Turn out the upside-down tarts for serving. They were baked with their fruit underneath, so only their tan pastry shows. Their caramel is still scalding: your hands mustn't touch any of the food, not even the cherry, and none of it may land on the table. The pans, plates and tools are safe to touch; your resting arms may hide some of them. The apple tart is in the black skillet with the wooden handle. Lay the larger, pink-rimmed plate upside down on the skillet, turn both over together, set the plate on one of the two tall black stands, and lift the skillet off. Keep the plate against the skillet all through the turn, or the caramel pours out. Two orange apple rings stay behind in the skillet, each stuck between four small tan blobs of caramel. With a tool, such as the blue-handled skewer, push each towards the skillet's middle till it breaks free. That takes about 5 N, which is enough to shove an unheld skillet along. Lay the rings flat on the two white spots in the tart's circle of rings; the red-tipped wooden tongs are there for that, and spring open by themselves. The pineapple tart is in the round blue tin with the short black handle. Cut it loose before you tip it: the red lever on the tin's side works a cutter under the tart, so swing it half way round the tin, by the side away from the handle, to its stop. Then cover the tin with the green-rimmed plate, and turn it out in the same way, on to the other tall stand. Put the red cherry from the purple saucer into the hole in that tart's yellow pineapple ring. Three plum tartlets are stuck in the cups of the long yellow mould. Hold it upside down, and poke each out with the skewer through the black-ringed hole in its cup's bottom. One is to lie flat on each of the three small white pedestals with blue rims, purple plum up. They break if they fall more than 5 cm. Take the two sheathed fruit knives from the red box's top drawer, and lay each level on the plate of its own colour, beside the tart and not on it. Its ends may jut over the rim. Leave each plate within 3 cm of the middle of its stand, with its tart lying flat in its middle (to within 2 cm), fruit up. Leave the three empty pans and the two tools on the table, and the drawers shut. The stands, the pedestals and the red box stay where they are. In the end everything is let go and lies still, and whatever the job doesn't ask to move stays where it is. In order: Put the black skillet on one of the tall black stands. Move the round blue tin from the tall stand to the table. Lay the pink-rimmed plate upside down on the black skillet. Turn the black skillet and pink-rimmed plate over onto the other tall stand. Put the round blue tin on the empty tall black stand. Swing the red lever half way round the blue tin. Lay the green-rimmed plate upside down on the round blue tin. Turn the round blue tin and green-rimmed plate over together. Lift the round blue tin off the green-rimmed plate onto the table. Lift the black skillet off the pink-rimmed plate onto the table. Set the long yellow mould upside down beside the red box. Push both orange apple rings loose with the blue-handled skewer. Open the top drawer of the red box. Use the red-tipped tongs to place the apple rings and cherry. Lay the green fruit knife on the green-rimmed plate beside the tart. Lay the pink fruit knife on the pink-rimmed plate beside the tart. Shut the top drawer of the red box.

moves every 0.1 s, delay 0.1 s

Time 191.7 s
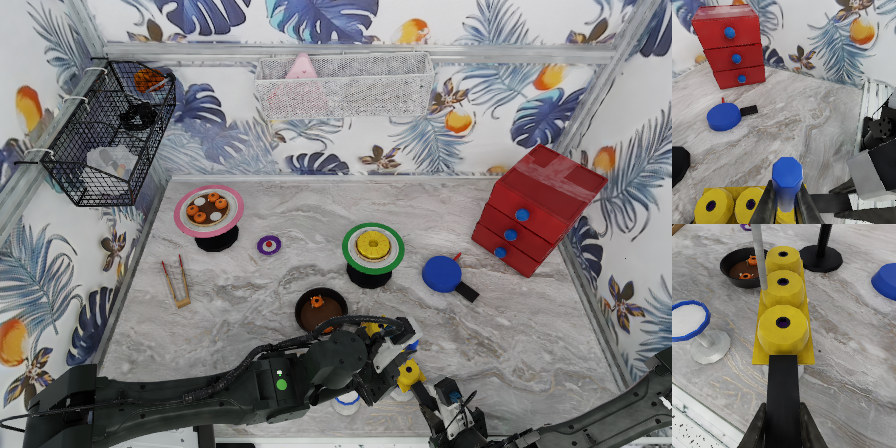C551 R546697299461555574588501547022 L535666314584537541544501410014

L506496498501500493490
L505494498501500493490
L504491498501500493490
L504489498501500494490
L503490497501500494490
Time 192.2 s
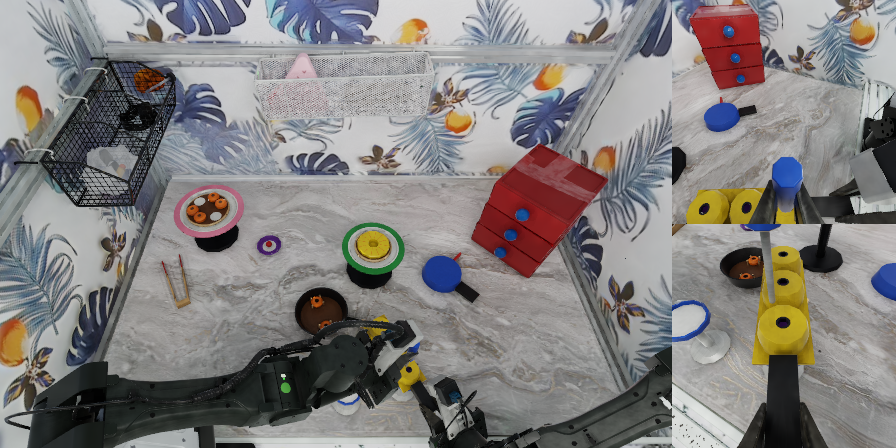C551 R546697299461555574588501547022 L536668314584535541544500410014

L503491497501500495490
L503491497501500495490
L503491497501500495490
L503491497501500495490
L503491497501500495490
L503491497501500495490
L503491497501500495490
L503492498501500495490
L501495499500500497490
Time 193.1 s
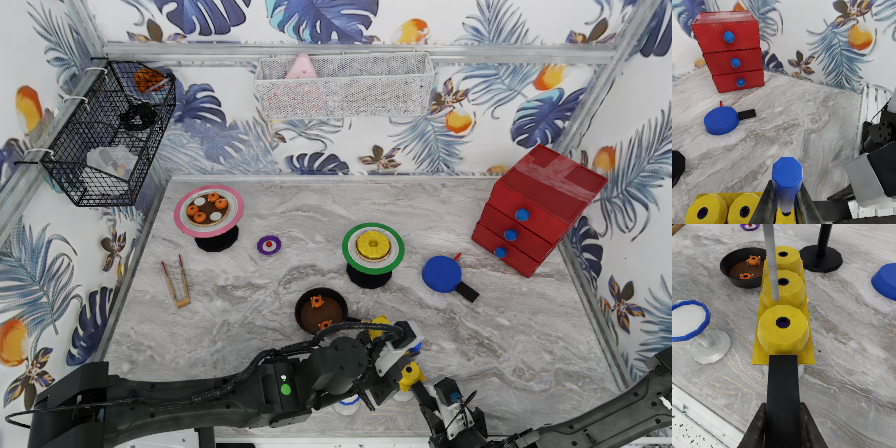C551 R546697299461555574588501547022 L537666313585533542544500410014

L500496500
L500498500
L500498500
L500498500
L500498500
L500498500
L500498500
L500498500
L500498500
L500498500
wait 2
L501502500
L502505500500500501490
L503508501499500502490
L503513501499500504490
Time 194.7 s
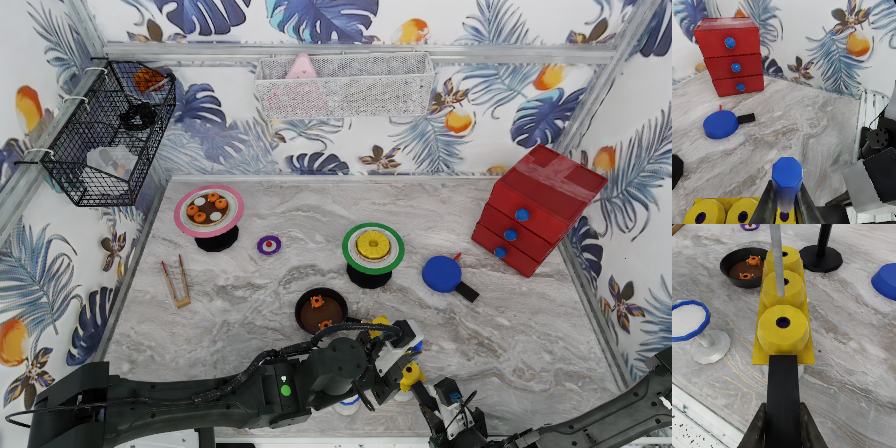C551 R546697299461555574588501547022 L537666313586531542544499410014

L503515502499500504490
L502511501499500503490
L502510501499500503490
L502510501499500503490
L502509501
